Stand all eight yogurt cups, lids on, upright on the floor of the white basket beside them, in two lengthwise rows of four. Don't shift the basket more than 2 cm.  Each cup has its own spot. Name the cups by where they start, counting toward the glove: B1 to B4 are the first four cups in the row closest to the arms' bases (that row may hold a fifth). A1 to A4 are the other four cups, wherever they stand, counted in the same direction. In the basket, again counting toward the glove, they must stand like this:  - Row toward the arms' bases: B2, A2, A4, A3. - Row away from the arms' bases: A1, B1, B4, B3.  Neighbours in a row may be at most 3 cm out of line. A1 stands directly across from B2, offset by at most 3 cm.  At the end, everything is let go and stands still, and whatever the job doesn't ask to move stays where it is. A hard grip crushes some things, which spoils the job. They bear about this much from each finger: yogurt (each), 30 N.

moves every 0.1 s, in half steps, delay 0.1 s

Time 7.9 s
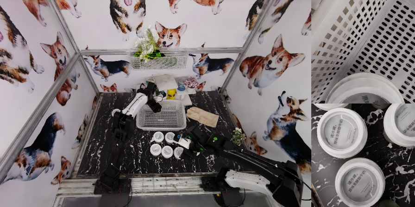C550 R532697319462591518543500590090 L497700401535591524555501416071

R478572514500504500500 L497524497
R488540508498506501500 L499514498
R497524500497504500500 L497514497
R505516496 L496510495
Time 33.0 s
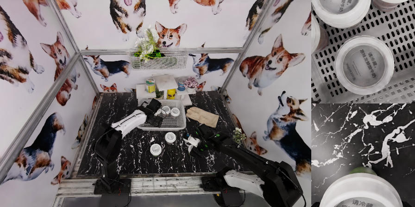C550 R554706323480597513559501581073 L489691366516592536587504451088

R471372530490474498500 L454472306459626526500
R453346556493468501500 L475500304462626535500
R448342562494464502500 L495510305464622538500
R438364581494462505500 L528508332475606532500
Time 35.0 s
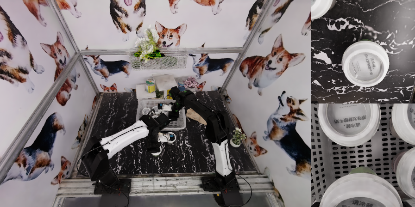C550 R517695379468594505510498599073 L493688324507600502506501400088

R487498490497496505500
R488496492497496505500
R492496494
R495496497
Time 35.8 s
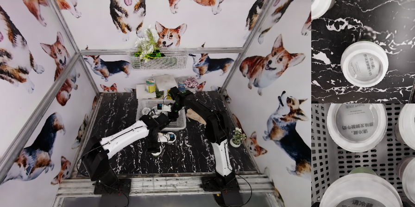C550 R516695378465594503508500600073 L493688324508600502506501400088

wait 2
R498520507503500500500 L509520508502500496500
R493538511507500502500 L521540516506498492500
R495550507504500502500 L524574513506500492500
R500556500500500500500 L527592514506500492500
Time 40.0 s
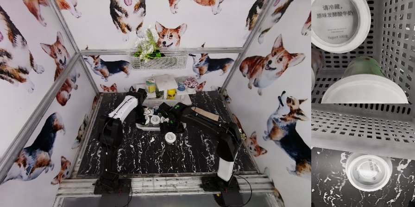C550 R517689344495600506599504510088 L474695372517598501498501400071

R514498501502500493500 L494504500
R511498501 L496504498
R507498499 L496504498
R504498499
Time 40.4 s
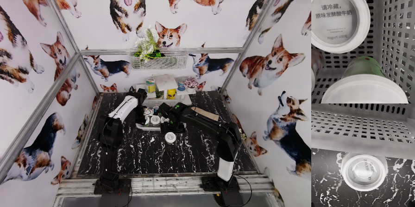C550 R519689344498600506600501510088 L474695372517599501496502400071

hold
hold
hold
R491518508504500505500 L502522509502500499500
R483538517506500508500 L503542519504500499500
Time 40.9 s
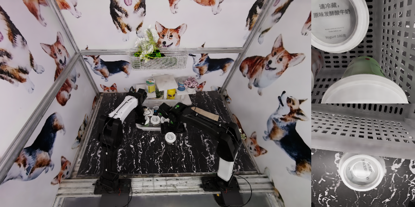C550 R519689344499600507600501510088 L474696372517599501495502400071

R484574519506500508500 L502552514
R486598520505500506500 L501550510502500499500
R490592516503500503500 L499530508500500500500
R494578515501500502500 L500514513
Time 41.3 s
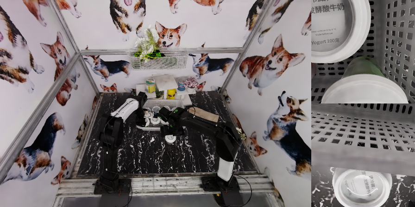C550 R519701344499600507600501510088 L474703372516599500495501400071

R496550514 L503506519
R501530507500500500500 L502502524
R501516507 L502500521
R502514506 L500494516
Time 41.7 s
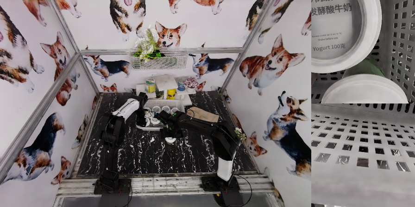C550 R518705344498600507600501510088 L475706374516599500494501400071

R502514506499500498495 L498490507
R501514504499500498495 L498490507
R502514506499500498493 L498490507
R502514506499500498493 L498490507
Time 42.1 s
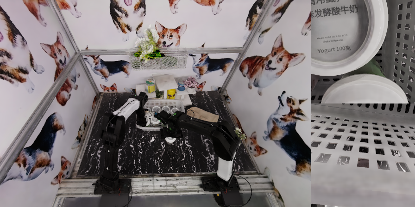C550 R518705344498600507600501510082 L475705374516599500494501400071

R501514504499500498493 L498492507
R501510502499498498493 L497496503
R501506502498500501493 L496502498497496500514
R500502500498500501493 L496504498497496500508
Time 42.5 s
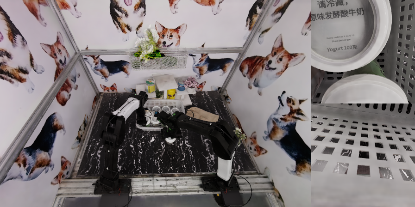C550 R519707345499600507599500511072 L475704375517599501495502400076

R512482480495490497493 L496488495496488495500
R525460458489478493495 L497474490494480492500
R536410438487458490495 L492446491495464488500
R548362420484440490506 L492420494496452483500
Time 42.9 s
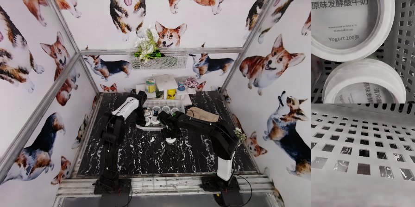C550 R521706342503600503598497518071 L473703375517599499502499400080

R541314452492422499500 L472382498506426474500
R531292484499408508500 L454350502514404467500
R529320549510398518500 L424358494521390466500
R533356598517392523500 L405384484523384465500
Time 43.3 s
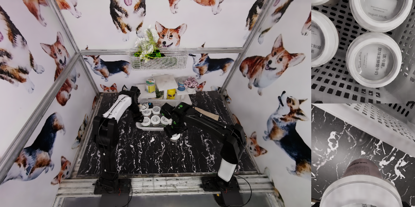C550 R523678343497600506584499555071 L464685375525596514542502409080

R543422634522394523500 L410434474518400472500
R533478648524394522500 L426460481518416477500
R521550605513396510500 L460476490516446484500
R505582577508400504500 L478484492512468490500
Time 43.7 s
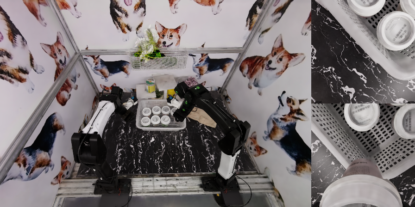C550 R534672367486598511554498584071 L449678369524592530578500437080

R490594537503414497500 L490486501510484494500
R479594512499426493500 L495488504510490497500
R474580504499444496500 L501488504509494498500
R474566501499456496500 L503488503509496498500
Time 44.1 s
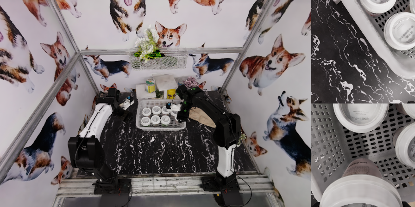C550 R536690372489599503521499598071 L448678369523592532582499442080

R476538499500472500500 L503488503509498498500
R481520496498482501500 L503488503509498498500
R485504494500490503500 L503488503509498498500
R486496493500494503500 L503490503507500499500
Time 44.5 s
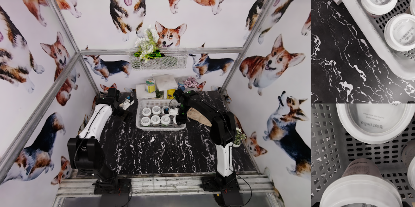C550 R534696372490600502510499599071 L448677369523591534582500443080

R488496492 L503496503
R488496489
R488496489
R488494489
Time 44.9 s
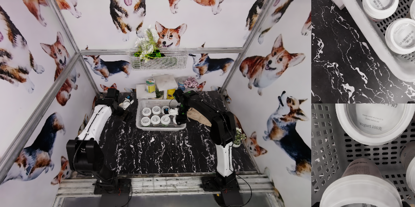C550 R534696372490599502509499600071 L448676369524590536583501444080

R489494491
R494494492
R496494495
R499494496
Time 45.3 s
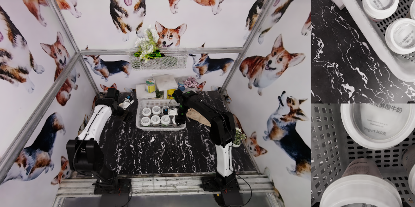C550 R533696372490599502508499600071 L448676369524590536583501444080

R499494496
R497494497
R499494498
R497494500
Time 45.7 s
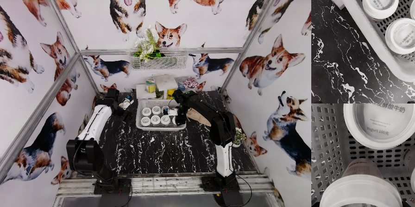C550 R533696371490599501508500600071 L448676369524590536583501444080

R498494501
R498494501
R500494503
R500496503
R500494503
R500496503
R495512507504500502500
R490530513505500503500
R492542509
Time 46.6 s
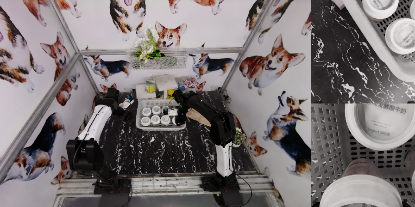C550 R532697372489599501508500600071 L448676369524590536583501444080

R497548503501500502500
R498538501499500498500
R500524506
R497520515
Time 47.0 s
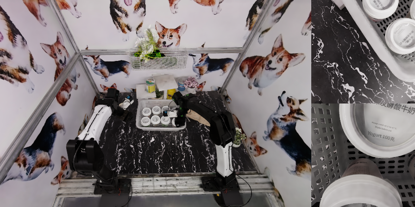C550 R532701371489599501508499600071 L448676369524590536583501444080

R497520521
R497520521
R500522513
R504522505
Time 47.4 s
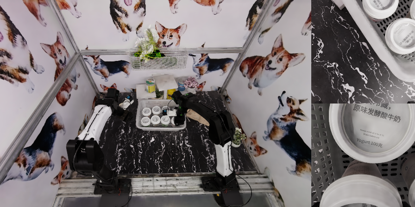C550 R531701374488599503508498600071 L448676369524590536583501444080

R505522503
R505522503
R505522503
R504518502
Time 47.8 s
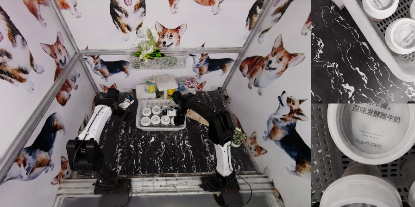C550 R531702374489599502508499600071 L448676369524590536583501444080

R503510503
R501504502500502500514
R502500499500502500508
R503486495497506503500
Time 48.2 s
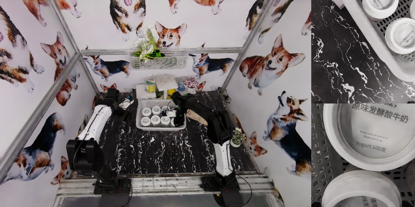C550 R531704374489599501508500600082 L448676369524590536583501443080

R508470491497512505500
R515440493496522511500
R523414493497534515500
R554378504506556526500
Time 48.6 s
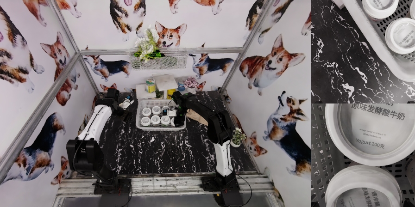C550 R532701374487599499514503599080 L448676369524590536582501443080

R578354512516574534500
R624370505521594537500
R654402496523604536500
R645446482517594530500
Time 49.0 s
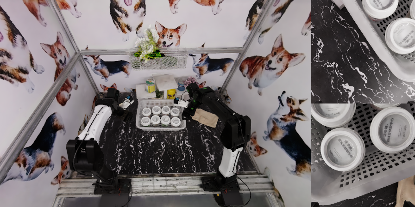C550 R552680374475595517554499584080 L448676369524590536582501443080

R619468486518582524500
R572482492514554517500
R539490491509532511500
R514492498506516508500
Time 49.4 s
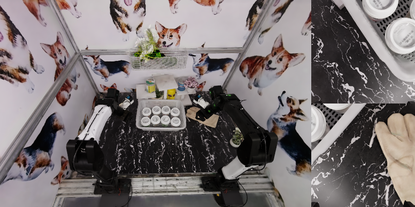C550 R569677371476592530579500562080 L448676369524590536582501443080

R504494499505510506500
R501494502505506503500
R501494502505506503500
R503494500505504503500
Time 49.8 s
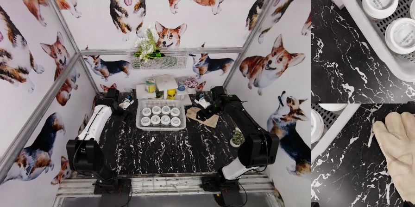C550 R569677371476592531580501560080 L448676369524590536582501443080

R503494500505504503500
R502492499504504502500
R500494500
R498496501
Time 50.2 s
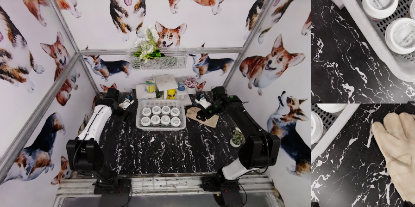C550 R569676371476591533581500559080 L448676369524590536582501443080

hold
hold
hold
hold
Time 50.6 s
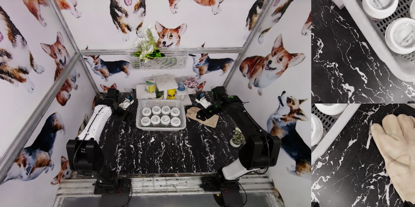C550 R569676371476591534581500558080 L448676369524590536582501443080

hold
hold
hold
hold
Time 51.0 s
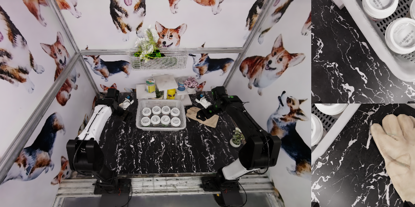C550 R569676371476591534581500558080 L448676369524590536582501443080

hold
hold
hold
hold
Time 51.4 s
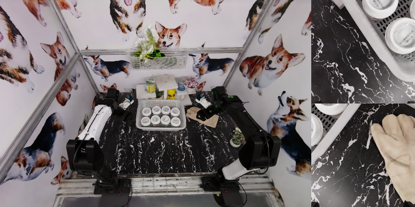C550 R569676371476591534581500558080 L448676369524590536582501443080

hold
hold
hold
hold
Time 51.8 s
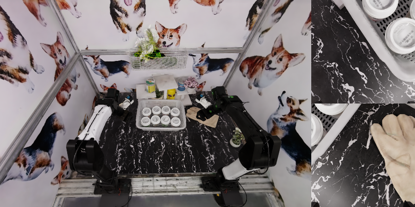C550 R569676371476591534581500558080 L448676369524590536582501443080

done
